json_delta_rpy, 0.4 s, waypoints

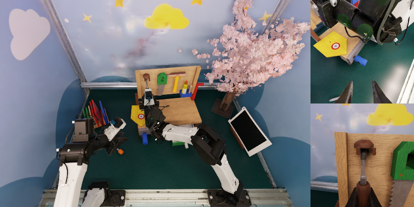R 450 100 298, 96 12 25, 12 -99 1, 19. L 199 203 269, 50 -65 -57, -79 -61 0, 31. Camera -124 68 897, 63 -1 -77, -1 -100 1

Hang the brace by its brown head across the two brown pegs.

{"right": {"position": {"x": -2.3, "y": -1.4, "z": -12.1}, "rotation": {"roll": 0.4, "pitch": -0.4, "yaw": 0.0}, "grip": 0.00}}
